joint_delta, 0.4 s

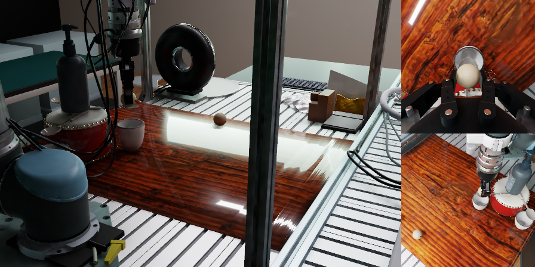R joints 7 -97 103 -97 -91 58, 423 156 146, 0 0 -100, -77 -64 0, 41. Camera -516 -587 507, 81 45 -37, 49 -87 0

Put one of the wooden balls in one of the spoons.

R499501506495500499459
